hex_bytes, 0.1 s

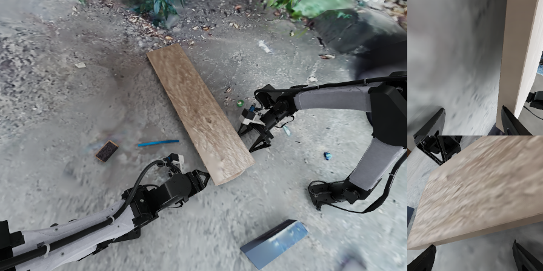R 205 596 199, -68 47 -57, -29 54 79, 88. L 37 598 57, 67 66 35, 58 -75 31, 63. Camera 632, 7 93 35, 100 -8 0

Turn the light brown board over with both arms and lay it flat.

81D80C81C8717BD7AB09980080080080080080049D
